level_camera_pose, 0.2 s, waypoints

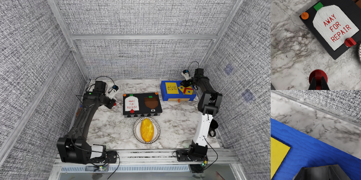R 451 779 723, -29 75 59, 90 0 43, 35. L -155 668 431, 30 86 41, 81 0 -58, 8. Camera 889, 0 77 63, 100 0 0
R613695431471575559590500543035 L461667358530586541581500442008

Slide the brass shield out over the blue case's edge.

R614697427474577558591500541036 L461667358530586541581500442000
